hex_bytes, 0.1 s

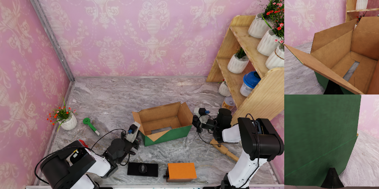R 244 798 471, -88 19 44, 44 -6 90, 0. L -15 764 393, 54 11 83, 83 7 -55, 0. Camera 891, 0 78 62, 100 0 0

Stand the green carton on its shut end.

7FA80E7EA7C77F7811FFF7FE7E07E38087FD804FFF
